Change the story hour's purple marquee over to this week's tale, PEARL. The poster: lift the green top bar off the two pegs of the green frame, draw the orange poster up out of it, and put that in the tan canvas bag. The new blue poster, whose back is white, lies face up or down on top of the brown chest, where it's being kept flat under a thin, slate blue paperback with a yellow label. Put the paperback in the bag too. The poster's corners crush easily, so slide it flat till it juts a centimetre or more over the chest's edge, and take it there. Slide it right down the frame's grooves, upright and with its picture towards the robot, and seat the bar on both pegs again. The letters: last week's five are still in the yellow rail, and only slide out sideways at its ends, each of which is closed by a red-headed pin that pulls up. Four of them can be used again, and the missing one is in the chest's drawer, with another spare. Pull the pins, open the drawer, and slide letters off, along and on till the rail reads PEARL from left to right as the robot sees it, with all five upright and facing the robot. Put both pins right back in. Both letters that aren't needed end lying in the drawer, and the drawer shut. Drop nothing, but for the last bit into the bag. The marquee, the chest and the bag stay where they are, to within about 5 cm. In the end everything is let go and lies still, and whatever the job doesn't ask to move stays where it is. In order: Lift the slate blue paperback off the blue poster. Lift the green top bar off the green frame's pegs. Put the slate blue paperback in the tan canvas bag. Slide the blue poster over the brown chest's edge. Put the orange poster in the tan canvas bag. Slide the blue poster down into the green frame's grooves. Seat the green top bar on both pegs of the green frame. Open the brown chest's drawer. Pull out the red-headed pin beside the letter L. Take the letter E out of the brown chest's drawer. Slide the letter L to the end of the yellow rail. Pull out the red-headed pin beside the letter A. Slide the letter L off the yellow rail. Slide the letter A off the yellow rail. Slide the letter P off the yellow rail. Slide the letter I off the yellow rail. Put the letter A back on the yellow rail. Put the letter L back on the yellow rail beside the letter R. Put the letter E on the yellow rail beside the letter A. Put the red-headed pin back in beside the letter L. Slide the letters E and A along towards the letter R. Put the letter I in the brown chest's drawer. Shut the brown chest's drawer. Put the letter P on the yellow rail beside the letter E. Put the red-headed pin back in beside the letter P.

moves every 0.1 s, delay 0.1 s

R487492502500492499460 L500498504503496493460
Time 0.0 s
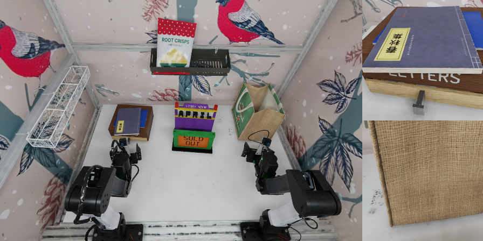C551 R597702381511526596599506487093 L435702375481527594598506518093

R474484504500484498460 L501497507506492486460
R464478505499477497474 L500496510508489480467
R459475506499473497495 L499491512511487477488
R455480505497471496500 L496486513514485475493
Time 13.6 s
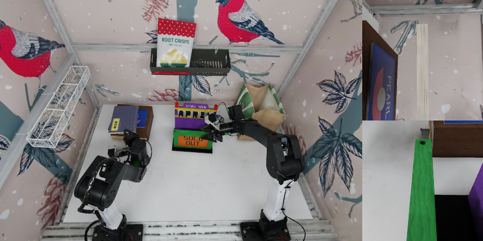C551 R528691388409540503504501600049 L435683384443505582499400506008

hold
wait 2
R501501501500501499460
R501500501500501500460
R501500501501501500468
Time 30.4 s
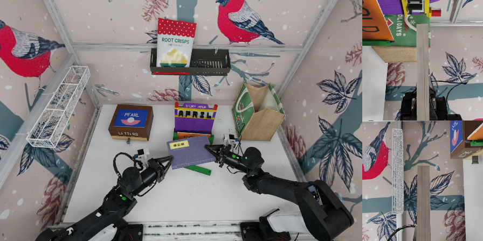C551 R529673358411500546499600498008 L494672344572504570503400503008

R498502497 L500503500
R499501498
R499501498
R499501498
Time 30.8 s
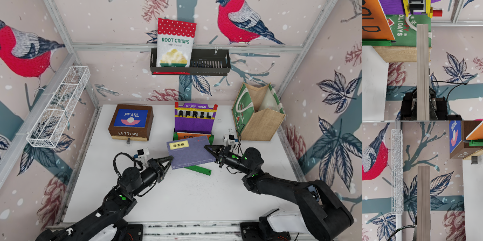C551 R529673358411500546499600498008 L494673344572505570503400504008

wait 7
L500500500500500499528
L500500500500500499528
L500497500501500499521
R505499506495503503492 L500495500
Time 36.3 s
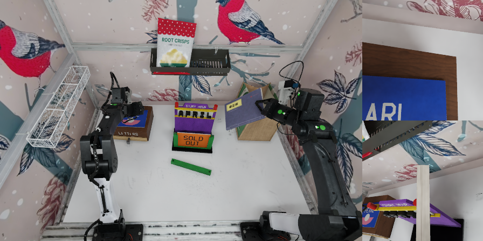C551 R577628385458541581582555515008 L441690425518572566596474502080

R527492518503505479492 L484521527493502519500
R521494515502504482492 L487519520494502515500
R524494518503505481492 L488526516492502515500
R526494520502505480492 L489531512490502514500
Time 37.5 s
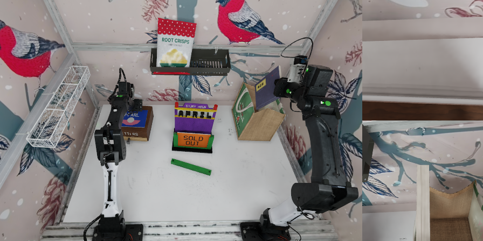C551 R598618405493539592599510503008 L433702440501580560600499501080

R514504540502502490492 L502518494493501502500
R511502537502501493492 L502517493493501501500
R507503525501500495492 L501516493494501501500
R504502520501499496492 L502516493494501501500
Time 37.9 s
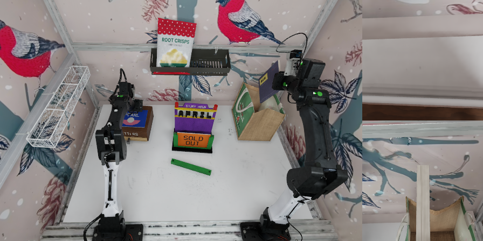C551 R602620417499538592600502501008 L433703441500581559600499501080

R503501519501499497492 L501516493494501501500
R502501519 L501516494494501501500
R502506519 L501515494494501501500
R501510516 L501515494495500500500
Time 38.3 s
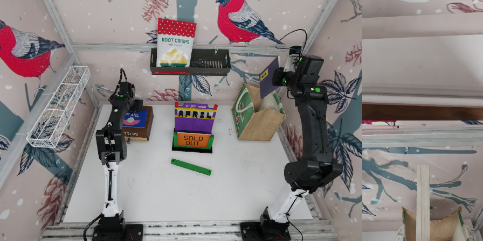C551 R603618422499535593600501500008 L433703441500581558600500500080

R501511514497499499492 L501514494495500500500
R501510513497499499492 L501514494496500499500
R501509511497499499492 L501514494496500499500
R500510508497499499492 L501513494496500499500
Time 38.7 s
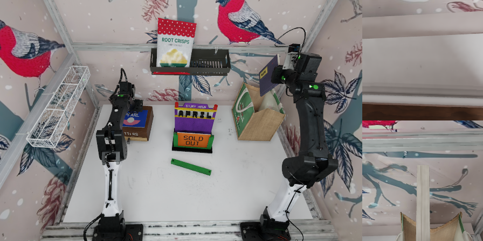C551 R603618426499535594600501500008 L433703441499582558600501500080

R500511505497499499492 L501513494496500500500
R499509504498499499492 L500513494496500500500
R499507503 L500512494496500500500
R499508504 L500512494496500500500
R499507503 L500512494496500500500
R499507503 L500512495496500500500
R499508504 L501512495496500500500
R499508504 L500512495496500500500
R499508504 L500511496497500500500
R500507503 L500511496497500500500
R499507503 L501511496497500500500
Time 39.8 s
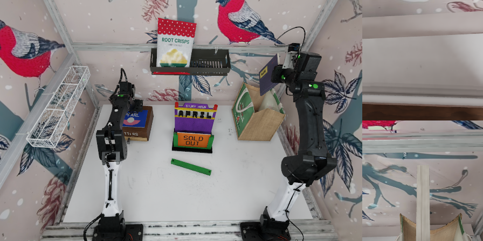C551 R603618426499535594600500500008 L433703441499582558600501500080

R499507503 L501512495496500500500
R499506502 L501512495496500499500
R499504502 L501512495496500499500
R499503501 L501511496497500500500
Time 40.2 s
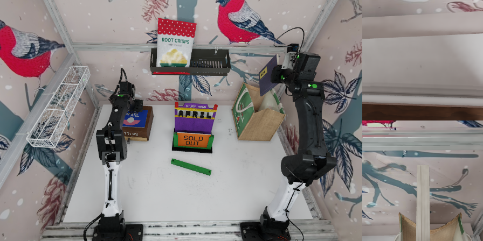C551 R603619427499536593600499501008 L433703441499582558600501500080

R500502501 L500511496497500500500
L500511496497500500500
L501512495496500500500
L501512495496500500500
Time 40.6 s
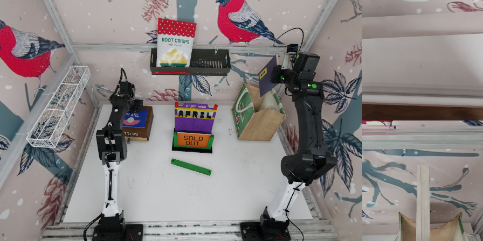C551 R603620427499537593600499501008 L433703441499582558600501500080

L501512495496500500500
R499512499496500500492 L500505491496500500500
R499523499492500500492 L500498486496500500500
R499533500488499500492 L500498482495500499500
R499538499486499500492 L501499479494501499500
R499536500487499500492 L501500477493502500500
R499530500489500500492 L500501477493503500500
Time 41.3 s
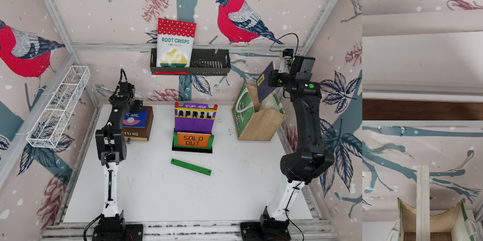C551 R603629428499546589600499501008 L433703439499582558600501500080

R498529503490500500492 L500502475493504500500
R498531506490500500492 L501503473492505500500
R499534509489500499492 L502504471491506500500
R500534510489500499492 L502506470491507500500
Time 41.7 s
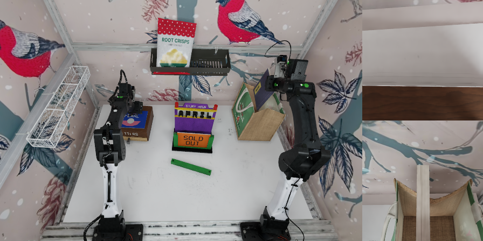C551 R604640429499556583600500502008 L433703437500582557600501498080

R500533508491501498492 L502507469490507501500
R499533506491500497492 L502508467490507501500
R498531504492500495492 L502509467489507501500
R497532505493500495492 L502510466489508501500
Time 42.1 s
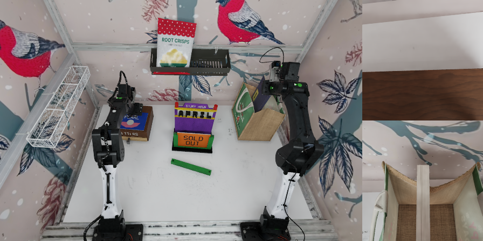C551 R605651433501564577600498501008 L434703433503583556600501493080

R496535504492500494492 L502511466488508501500
R497535505493500494492 L502512464488508501500
R498532507494500494492 L502513463487507501500
R499532508494500493492 L501514461487507501500
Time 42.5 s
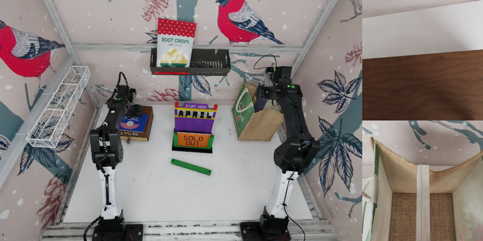C551 R604661433504570571600493501008 L435702430505584555599501488080

R498531508494500493492 L500514466487506501500
R498533508494500493492 L499514471488505501500
R497524505496500495492 L499514475489503501500
R498513502498500497492 L499514475489502501500
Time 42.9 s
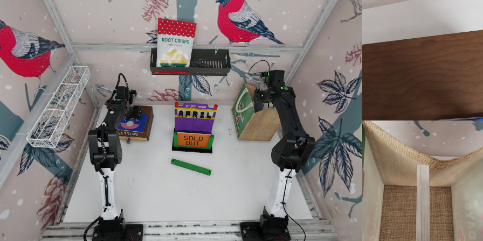C551 R605671435508574566599488502008 L436702427507584553599501484080

R498503501 L500514481488502501500
R498498501 L501516487487502501500
R498498501501500499514 L501506492488502501500
R498498500500500499514 L501498496492501501500
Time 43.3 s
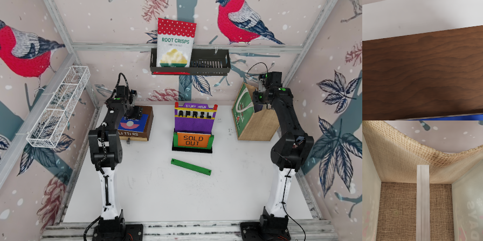C551 R605673436509575565599487502008 L436702426508587549599501483080

R498499500500500499512 L500487494496500500500
R497500498 L500478494500500499500
R498500498 L500470495
R499500498 L499465497505499499500
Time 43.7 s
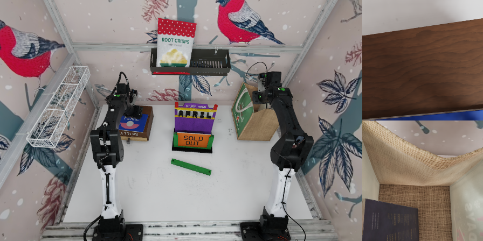C551 R604673436510574566599486501020 L436702425508590544598500482080

R500501498 L499461500507499499500
R500500498 L499458505510499499500
R500500498 L499455505510499499500
R500500498 L499452505511499499500
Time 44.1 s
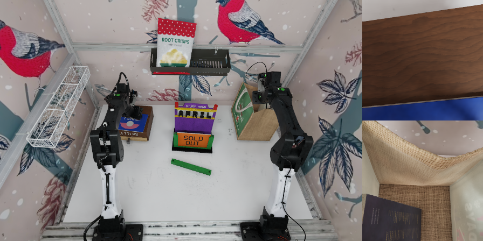C551 R604673436510574566599485502020 L436702423508591541598499482080

L499453505511499499500
L499454507512499499500
R500498500 L499457507511499499500
R501497500 L499460507510500499500
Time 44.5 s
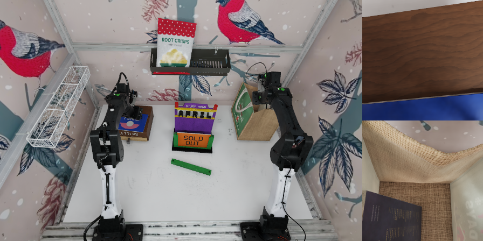C551 R604674436510575565599486502020 L436702422508591540598499482080

R501497500 L499462507510500499500
R500498500 L499462508510500499500
L500462508511500499500
L500462508511500499500
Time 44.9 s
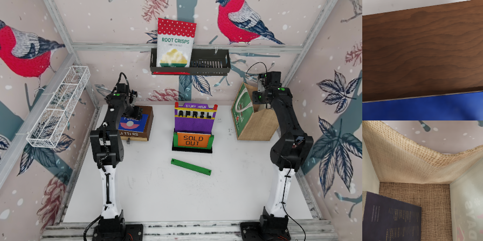C551 R604673436510575566599485502020 L436702422508592539598499482080

L500462509511500499500
L500462509511500499500
L500462509511500499500
L500462508511500499500
L501465508510500499500
L500472508508500499500
L499486506505499500500
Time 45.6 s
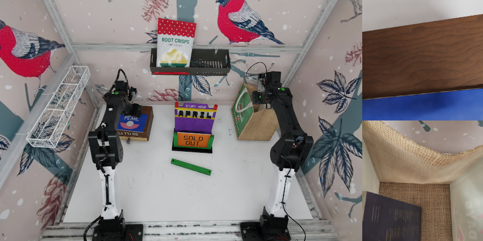C551 R604673436510575566599485502020 L436695423509589545598500482080

L499500504
L499506500
L499507499
L499507498
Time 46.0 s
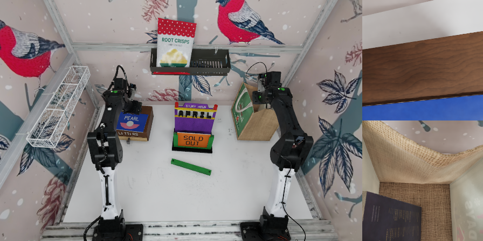C551 R604673436510575566599485502020 L436691425509586549598501482080

L499507498
L499507498
L499506498
L499504499
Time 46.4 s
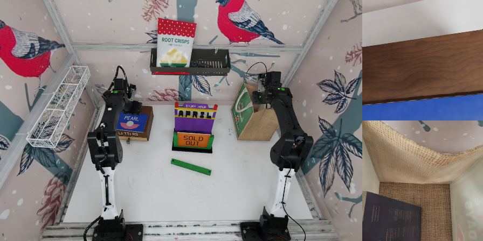C551 R604673436510575566599485502020 L436692425509587549598500482080

L499502500
hold
hold
hold
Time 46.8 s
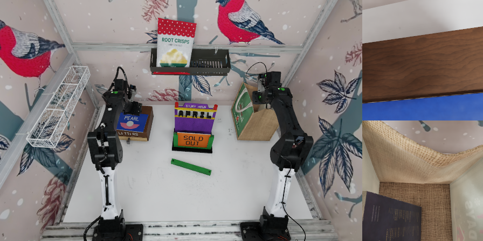C551 R604673436510575565599485502020 L436693424508587548598500483080

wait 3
R500484497505500500500 L500511507500498499500
R500469494510499500500 L499522513501496499500
R499455491514498500500 L498532519501495499500
R500444493519498500500 L498536521501494499500
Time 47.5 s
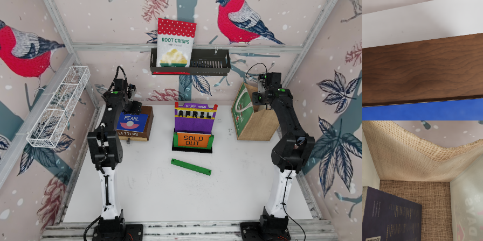C551 R604672434510574567599485502020 L436693426507586550599501485080

R499443495521497499500 L498536521500494500500
R497459485516497499500 L499530514498496500500
R496473475510497500500 L500523508497497500500
R496484470506498500500 L502517505497499500500
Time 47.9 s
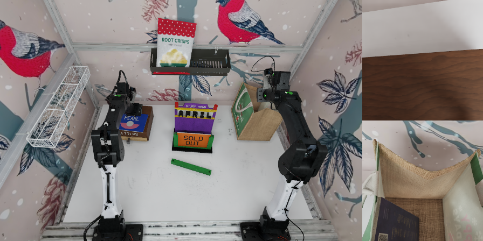C551 R603657428509562578599485501020 L434702430505586550599500490080

R489487469504494500500 L502516503496500500500
R482490469503491501500 L502521501495500501500
R478494471502488501500 L502524499493501501500
R470499478501483501511 L503522496494501500500
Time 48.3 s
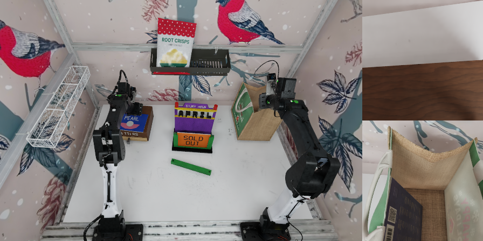C551 R601654416506560580599486504020 L434703432504586550600500490080

R462504485500477502511 L502518496495501500500
R454510489499473502506 L502517495495501500500
R449514488498470503500 L502517495495500500500
R447514487498469503500 L502516495495500500500
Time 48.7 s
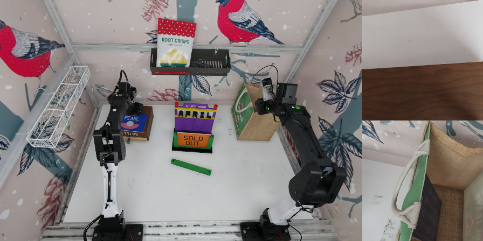C551 R592656410490561579597487522031 L434703433504586550600501491080

R448510486499469503500 L502516495495500500500
R449513486498470503500 L502516495495501500500
R450518486497470504500 L503515495495501500500
R461517488497476503500 L503515495495501500500
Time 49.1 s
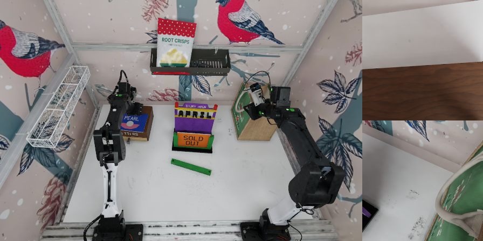C551 R579660406468562572587490547031 L434703433504586550600501491080

R461520487496476503500 L502514495495501500500
R458523486496475503500 L502514496496501500500
R465522489496479503500 L502514496496500500500
R462527488495478503500 L502513496496500500500
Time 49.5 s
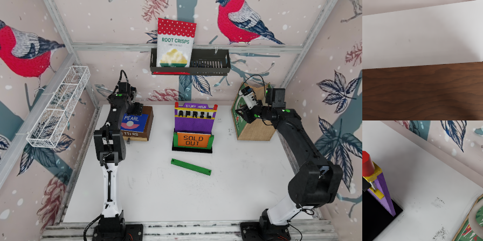C551 R568661402452560564576491565031 L434703433504587550600501491080

R461529487494476503500 L502513496496500500500
R468527489494480503500 L502512496496501500500
R464529487494478503500 L502512496497501500500
R462529485495476503500 L502511496497500500500
